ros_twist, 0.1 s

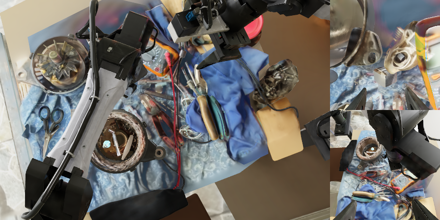R 278 -90 278, 4 69 -73, 100 -7 -1, 76. L 344 51 59, 18 7 -98, 14 -99 -5, 53. Camera 85 69 1036, 15 -8 -99, -47 -88 0

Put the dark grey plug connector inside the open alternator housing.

right_twist: {linear: {x: 0.000, y: 0.000, z: 0.000}, angular: {x: 0.00, y: 0.00, z: 0.00}}
right_gripper: {position: 0.076}
left_twist: {linear: {x: 0.003, y: 0.001, z: -0.002}, angular: {x: 0.00, y: 0.00, z: 0.00}}
left_gripper: {position: 0.054}
